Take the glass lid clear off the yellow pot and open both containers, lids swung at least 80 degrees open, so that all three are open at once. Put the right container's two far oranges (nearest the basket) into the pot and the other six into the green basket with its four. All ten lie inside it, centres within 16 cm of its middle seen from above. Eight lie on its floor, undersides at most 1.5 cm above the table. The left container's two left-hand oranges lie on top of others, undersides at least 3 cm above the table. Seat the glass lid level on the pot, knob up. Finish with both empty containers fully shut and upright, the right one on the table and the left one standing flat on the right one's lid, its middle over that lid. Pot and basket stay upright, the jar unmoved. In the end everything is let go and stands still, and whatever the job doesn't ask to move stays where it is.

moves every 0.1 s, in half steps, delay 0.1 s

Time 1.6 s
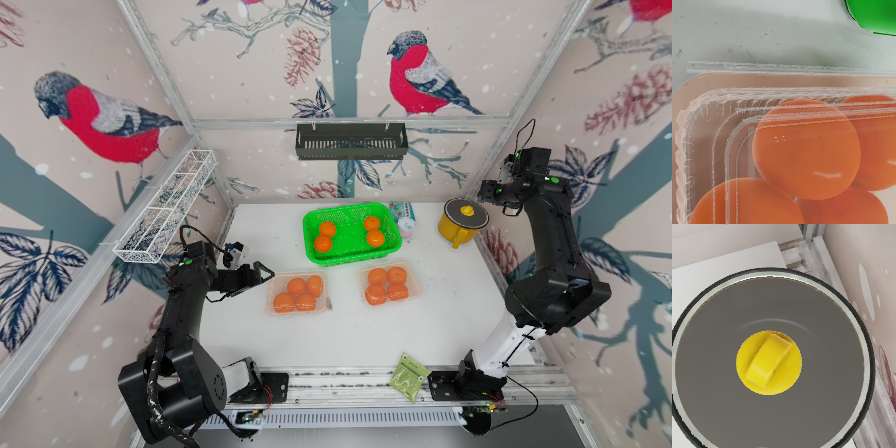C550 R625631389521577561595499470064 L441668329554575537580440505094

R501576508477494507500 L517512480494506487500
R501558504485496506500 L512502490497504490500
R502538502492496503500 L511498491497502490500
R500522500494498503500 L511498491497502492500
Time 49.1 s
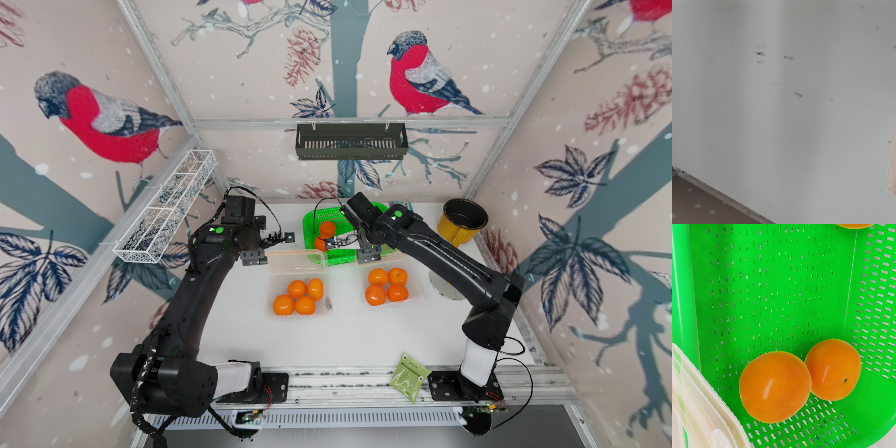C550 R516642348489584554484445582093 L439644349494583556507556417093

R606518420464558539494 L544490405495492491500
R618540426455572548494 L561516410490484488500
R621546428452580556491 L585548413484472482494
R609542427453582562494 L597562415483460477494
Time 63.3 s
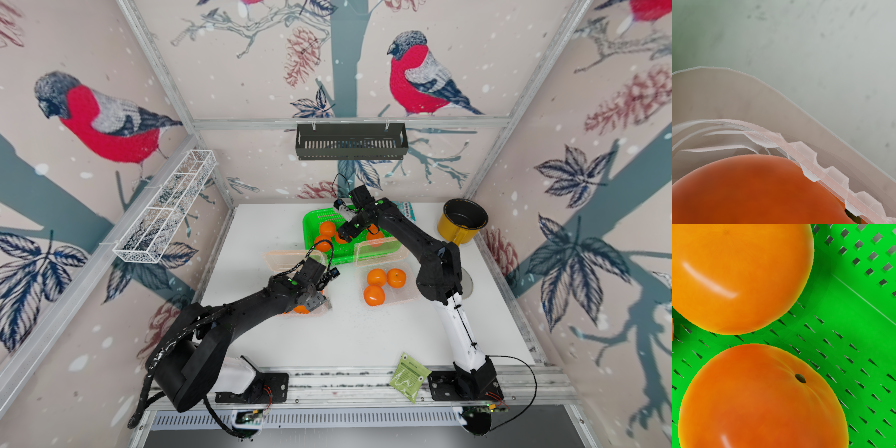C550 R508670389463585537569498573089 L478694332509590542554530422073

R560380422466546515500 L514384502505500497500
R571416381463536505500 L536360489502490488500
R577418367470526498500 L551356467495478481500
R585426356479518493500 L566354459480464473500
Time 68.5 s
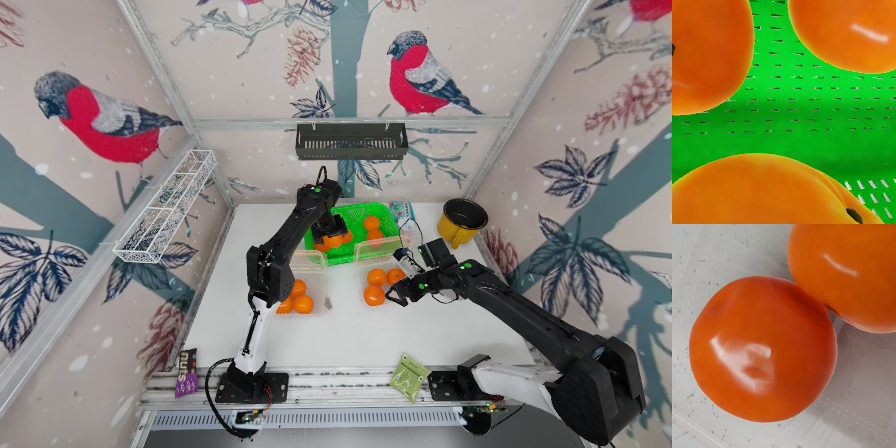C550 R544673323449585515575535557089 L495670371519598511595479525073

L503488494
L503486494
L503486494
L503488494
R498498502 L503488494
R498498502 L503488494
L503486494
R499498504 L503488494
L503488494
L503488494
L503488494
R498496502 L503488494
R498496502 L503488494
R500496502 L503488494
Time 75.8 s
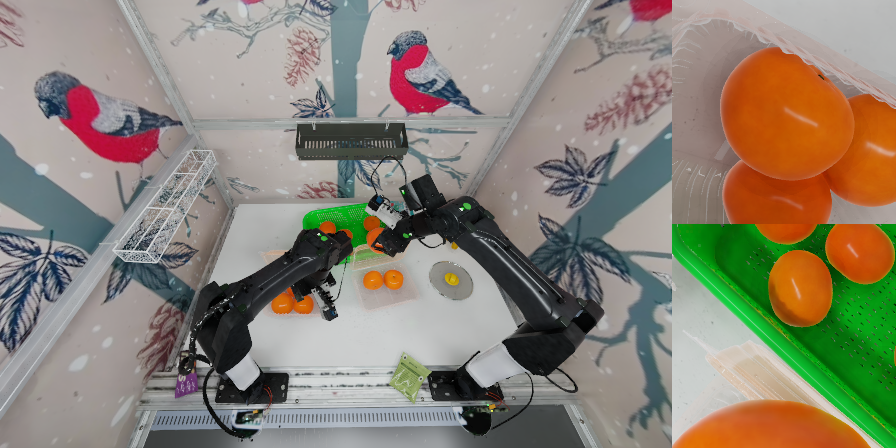C550 R527629349456582536556494583072 L476669318472596501418477448079

R511528607522470459500 L497512492493502505500
R503550622524468457500 L497512490491502505500
R500578631524464457500 L495512489491502505500
R497590637524464457500 L495512489491502505500
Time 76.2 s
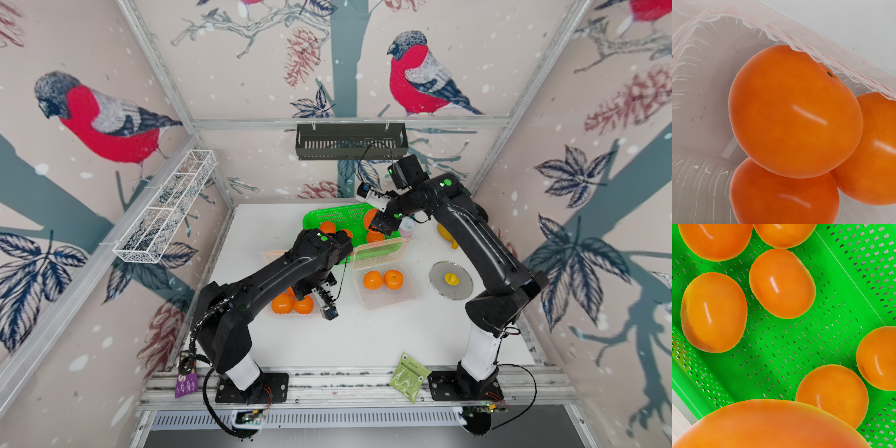C550 R525632365463584540543477587072 L476669318473596502418477448079

R497600623524464459500 L495512489491502505500
R497602611522468461500 L495512489491500505500
R499612581517474464500 L495512489491500505500
R497616566518480470500 L495510489491500505500
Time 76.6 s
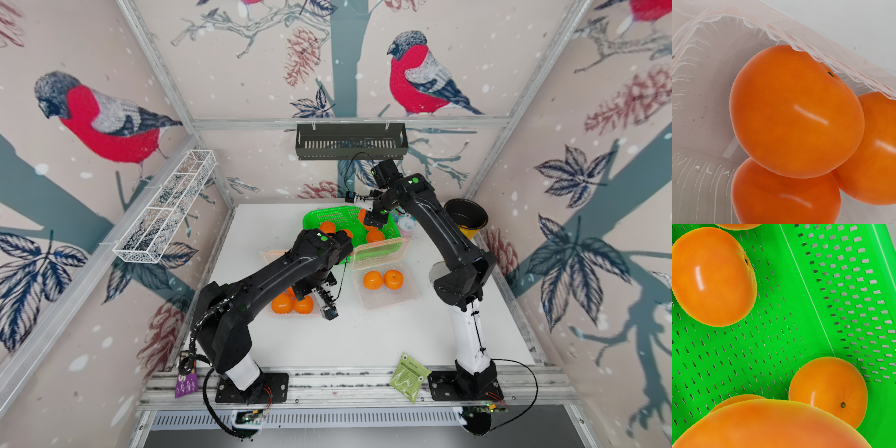C550 R523652384473586542519462590072 L476669318473596502417477448079

R502606547513488480500 L495510489491500505500
R502584543512494490500 L495510489491500507500
R498526540516498498500 L493510489491500507500
R499504534514500502500 L493510489491500507500
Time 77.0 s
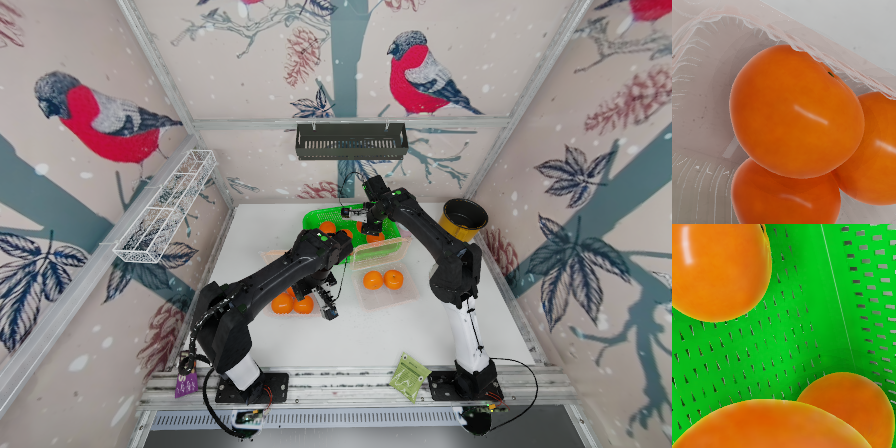C550 R523668387479588542510460591072 L476669318473596502417477449079

R505502521508502499500 L495510489491500505500
R510506514 L493510489491500505500
R511510508 L493510489491500507500
R513510508 L493510489491500507500
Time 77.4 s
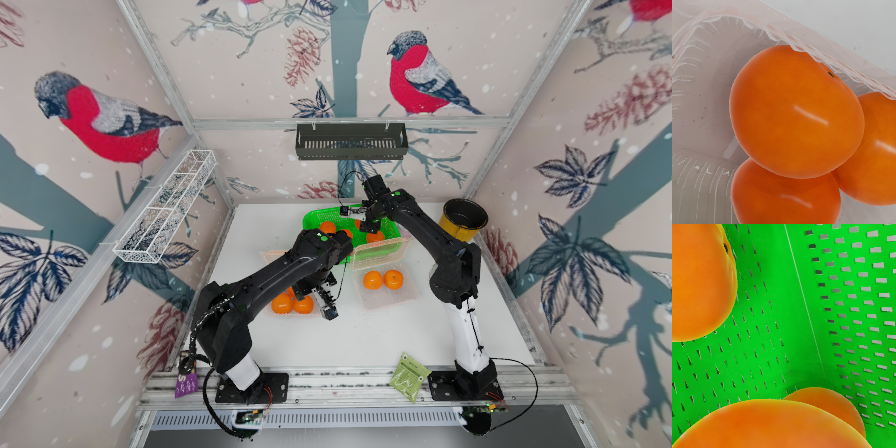C550 R522667390477586546511456589072 L476669318473596502417477449079

R513510506 L495510489491500505500
R513510506 L493510489491500505500
R513510506 L495510489491500505500
R513510506 L495510489491500505500
R513510506 L493510489491500505500
R511510506 L493510489491500507500
R511510506 L493510489491500507500
R513510506 L493510489493500505500
R513510506 L495510489491500505500
R513510506 L495510489491500505500
R513510506 L495508491493500505500
R511510506 L495508491493500505500
R510510503 L495508491493500505500
R506510503 L495508491493500505500
R506510501 L495508491493500505500
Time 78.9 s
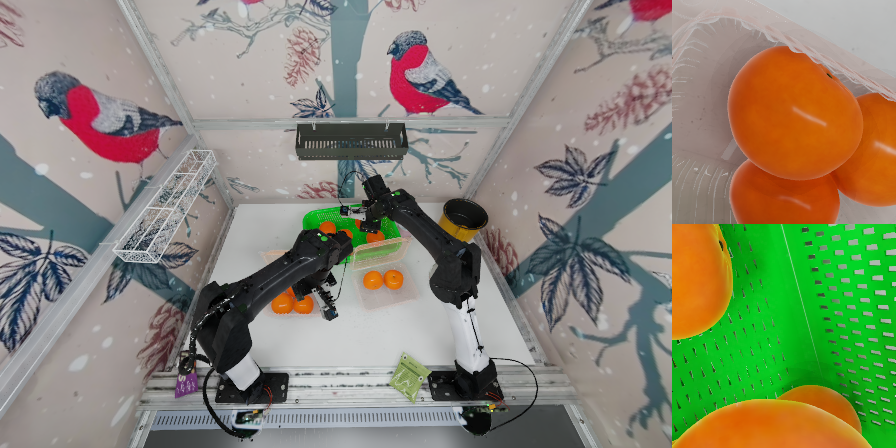C550 R522667390478586546510455589072 L476669318472596501417477449079

R504510501 L495508491493500505500
R504510501 L495508491493500505500
R504510501 L495504493495500503500
R506510501 L497502494
R506510501 L497500495
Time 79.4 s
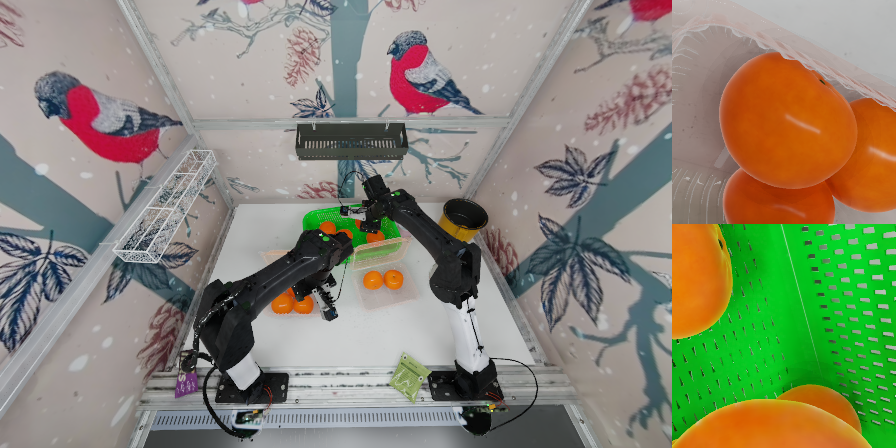C550 R522667390478586546510455589072 L476670318471596499418474449078

R504510501 L499500496
R504508501 L499500496
R504508501 L499500496
R504508501 L495520495500496502500
R504508501 L488540496499494504500
R504508501 L484570498503486508500
R506508501 L487588504511480508500
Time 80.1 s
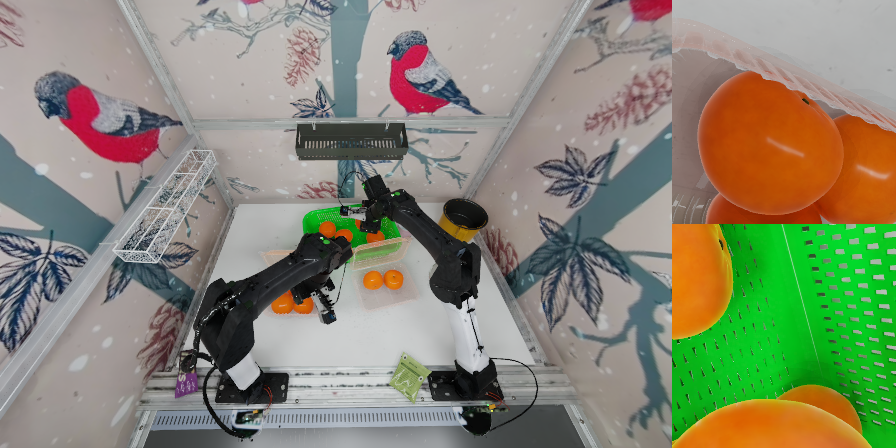C550 R522667390478586546510455589072 L474675315467594496419469449078

R504508501 L488590512513482506500
R502508500 L490584517514486500500
R502508500 L495564523515490496500
R502508500 L495552523513492494500
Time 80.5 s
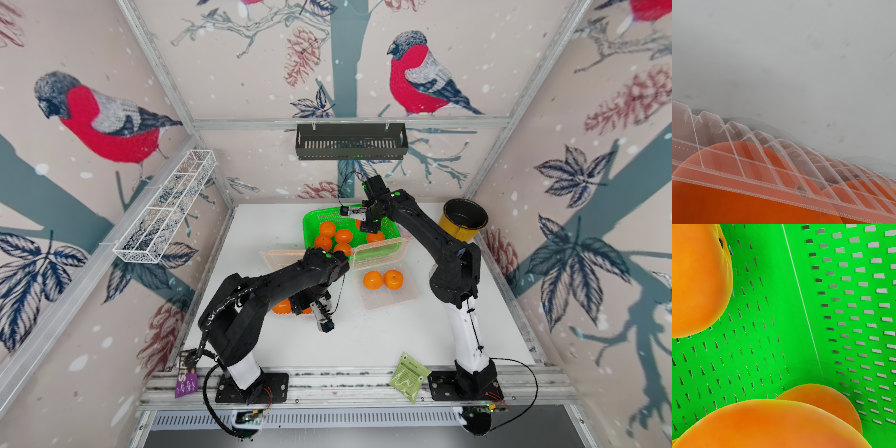C550 R522667390478586546510455589072 L470688313463593494424466445078

R502508500 L497540520511494495500
R502508500 L497534518509496495500
R497522490491490505500 L500524512505496495500
R493534481484482512500 L503514510505498497500
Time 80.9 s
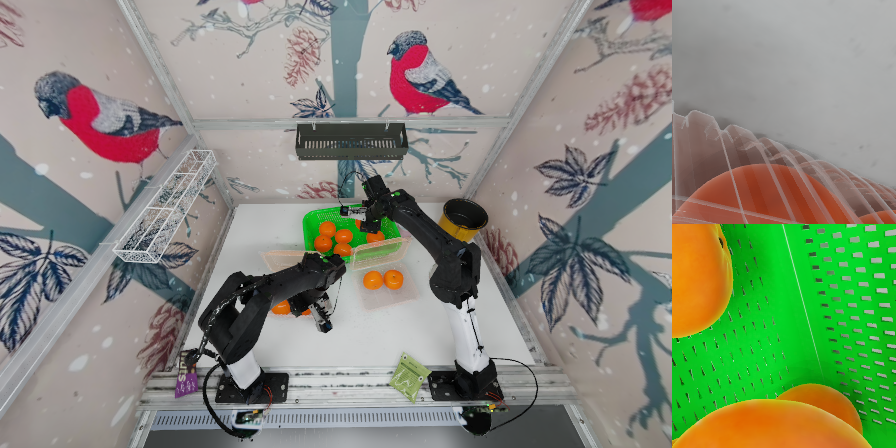C550 R522668390478586546510455589072 L468694315463593498425469442078

R484546468471466522500 L505508509503498496494
R475544462463454531500 L505506507503498496494
R468548455456446538500 L505504507503500496488
R463552444452440540500 L503504505503500496488
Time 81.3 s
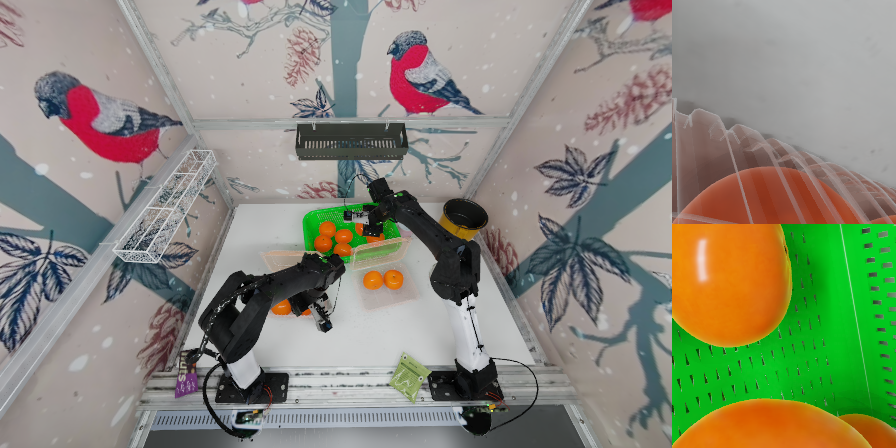C550 R522675388463588529499468595072 L468695316463593498425469441069

R466556441459448535500 L503504505500498498488
R468558439466458529500 L503502505500498498488
R479556449475472519500 L503502505500498498488
R485558460480484513500 L503502505502498498488
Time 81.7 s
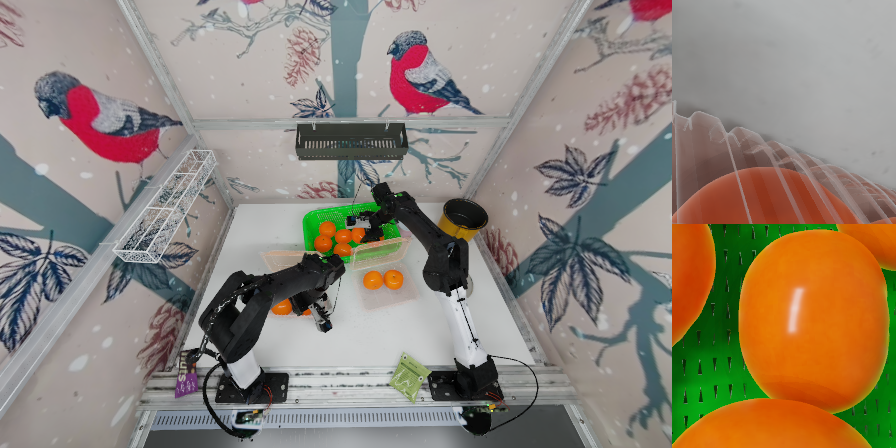C550 R519684384448585508483480596072 L468695316463593498425469441066

R492556471485490508500 L503478505502500498494
R493550481489494507500 L503454505500500498494
R493526491493496507500 L507414505503496494494
R493514493495498507500 L511380508505494493504
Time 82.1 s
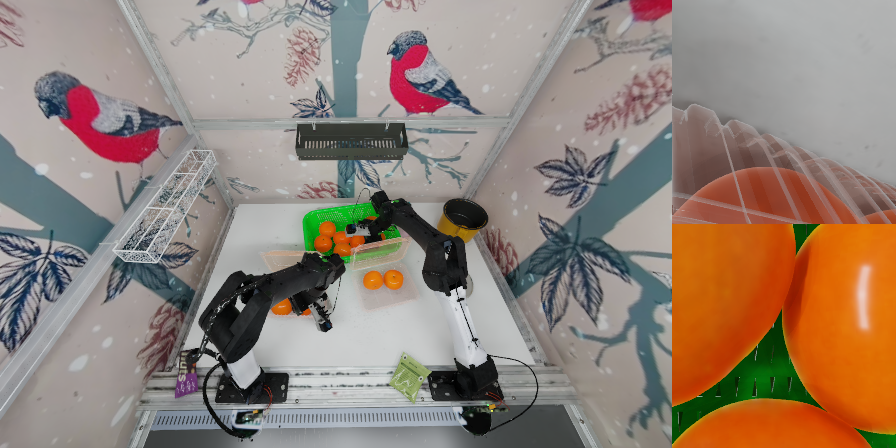C550 R519690381447585503480484597072 L469692316463593497425468442066

R493512491495498505521 L531352510514476474500
R493512489493498505521 L547338511520458458500
R495508489494498503514 L567340511524438443500
R496504487494498503500 L579344513525422435500
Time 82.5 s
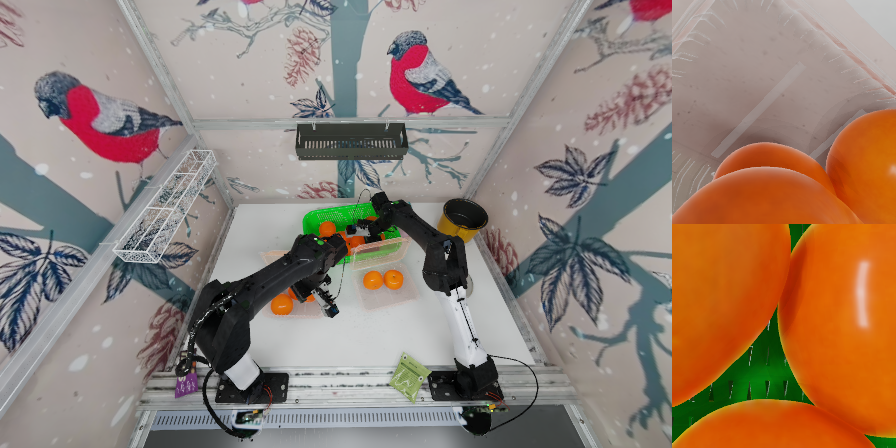C550 R518691382446584504480483597091 L477669322479598505430489429066

R510484487492498503500 L586358518524412431500
R524466487492498503500 L591366525522406428500
R540436489493500505500 L587380543520402428500
R549410493493502505500 L585388558519400426500
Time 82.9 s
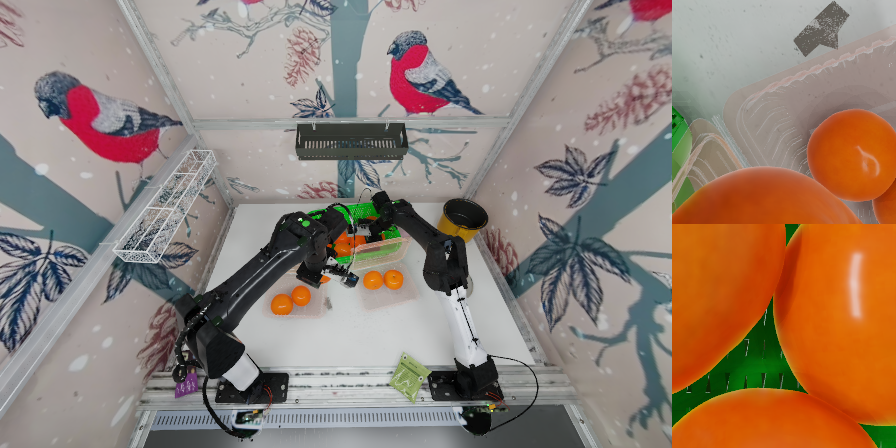C550 R521690382447585504480483597092 L489649327507599516466517407066

R539374508499514510500 L571416581514402427500
R521340521506526515500 L566440604514404429500
R509328511508536515500 L550474634510400429500
R506320499506546513500 L543488655512396427500
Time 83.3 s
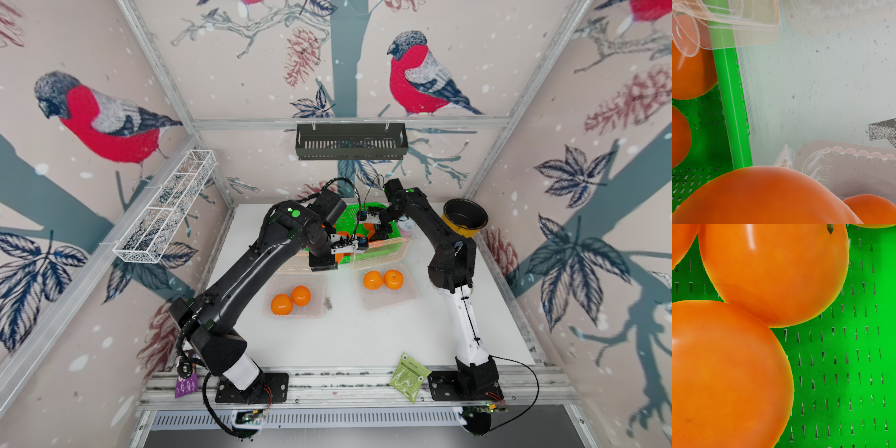C550 R527674389445582515492477597092 L496642338522594527517524404066

R510322469503548508500 L535508669511394423500
R515328452500548502500 L532526674509396422500
R525350411491546495496 L533542678507398420500
R535376382482544487500 L537546685509400419500
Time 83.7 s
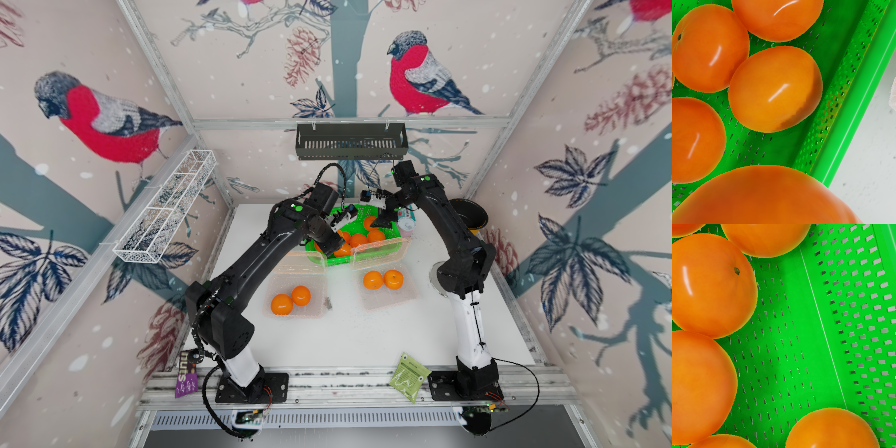C550 R529650386448580530514474595091 L497652360528587540568511428066

R547414355480540481495 L544548676513416423500
R552442344483538475500 L549544668516428430500
R560484335495534467500 L553526639518454446500
R558506343508530461500 L553508612522472461500
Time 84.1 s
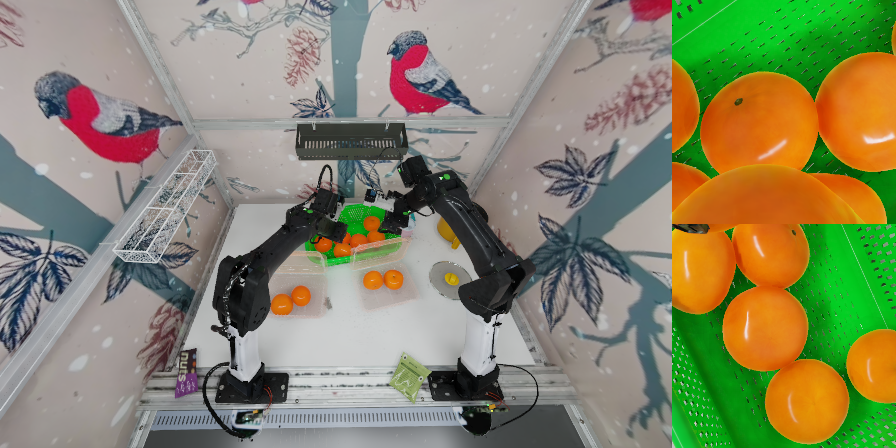C550 R535640363464588530527479594086 L500670380531582548591489459066

R559540353518524456500 L541472581524486473500
R558552375528522456500 L534442563527492478500
R556576401528518458500 L527428550527496480500
R552586420526514459500 L524432544525498483500
